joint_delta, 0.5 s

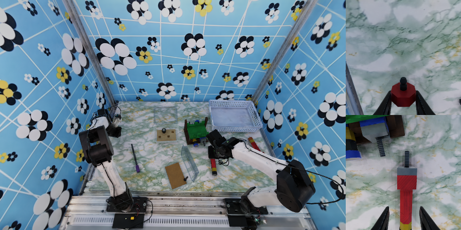R joints 34 81 51 -46 11 34, 252 -171 83, 31 -2 -95, -2 -100 1, 43. L joints 23 116 83 -44 9 32, 404 452 43, 26 -4 -96, -18 -98 0, 29. Camera -124 65 896, 64 1 -77, 1 -100 0

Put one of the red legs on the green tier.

R517461443520504522501 L500500500500500500471
